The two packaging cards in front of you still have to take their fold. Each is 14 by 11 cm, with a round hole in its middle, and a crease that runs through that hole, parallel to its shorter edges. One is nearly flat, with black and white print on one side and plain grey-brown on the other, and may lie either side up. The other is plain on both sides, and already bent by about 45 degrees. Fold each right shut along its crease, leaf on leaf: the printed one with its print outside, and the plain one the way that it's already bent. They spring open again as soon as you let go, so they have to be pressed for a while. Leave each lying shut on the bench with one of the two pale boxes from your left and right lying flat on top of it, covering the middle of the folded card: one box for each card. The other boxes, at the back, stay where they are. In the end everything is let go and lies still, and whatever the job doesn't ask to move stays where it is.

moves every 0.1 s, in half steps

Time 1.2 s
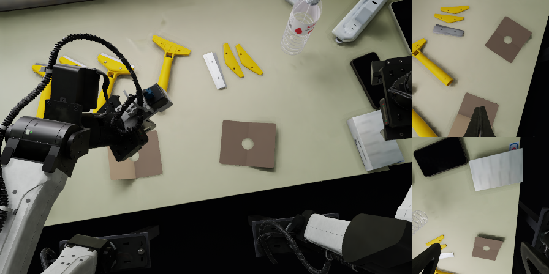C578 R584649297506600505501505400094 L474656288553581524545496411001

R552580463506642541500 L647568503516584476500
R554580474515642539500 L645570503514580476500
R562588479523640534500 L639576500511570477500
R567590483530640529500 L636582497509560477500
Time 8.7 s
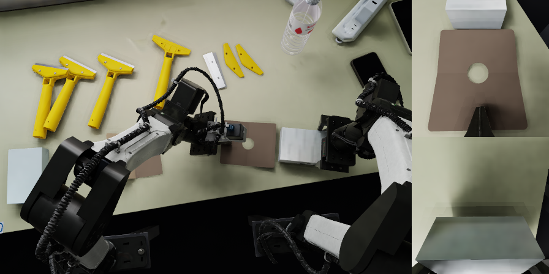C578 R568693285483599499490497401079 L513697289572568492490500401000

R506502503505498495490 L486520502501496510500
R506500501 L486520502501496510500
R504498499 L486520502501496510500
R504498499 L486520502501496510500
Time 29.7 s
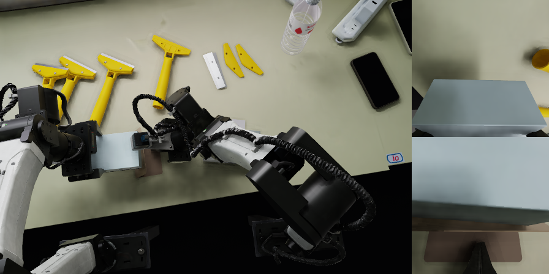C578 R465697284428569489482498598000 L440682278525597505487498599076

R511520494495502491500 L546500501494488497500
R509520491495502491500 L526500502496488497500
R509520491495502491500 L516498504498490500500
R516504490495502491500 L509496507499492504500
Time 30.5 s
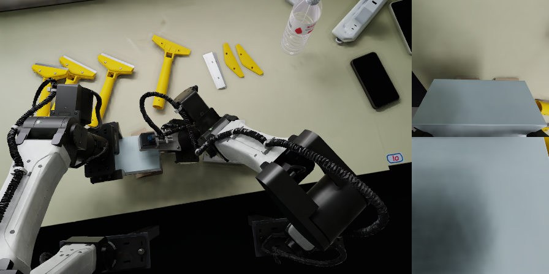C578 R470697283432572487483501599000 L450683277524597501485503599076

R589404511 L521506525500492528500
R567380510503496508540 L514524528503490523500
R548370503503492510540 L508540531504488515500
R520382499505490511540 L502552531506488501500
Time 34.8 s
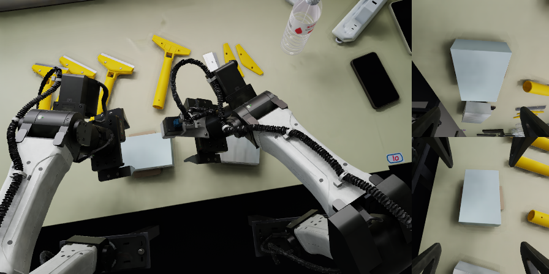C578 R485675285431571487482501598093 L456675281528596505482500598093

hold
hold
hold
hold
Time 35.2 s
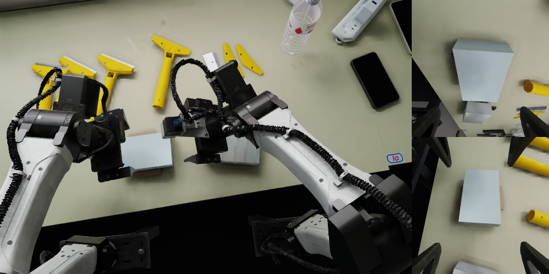C578 R485675285431571487482501598093 L456675280528596505482500598093

hold
hold
hold
hold
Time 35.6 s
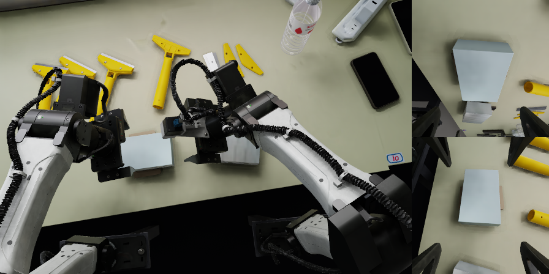C578 R485675285431572487482501598093 L456675280528596505482500598093

hold
hold
hold
hold
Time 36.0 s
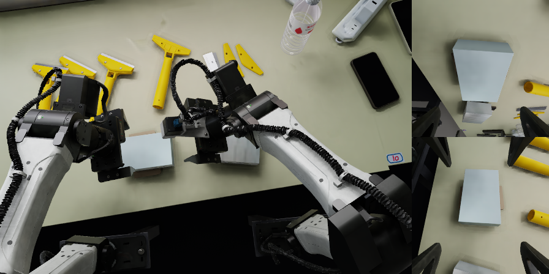C578 R485675285431572487482501598093 L456675280528596505482500598093

hold
hold
hold
hold
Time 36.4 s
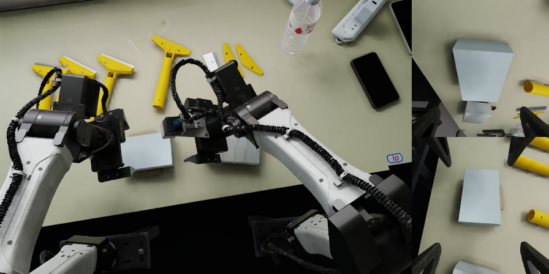C578 R485675285431572487482501598093 L456675280528596505482500598093

done
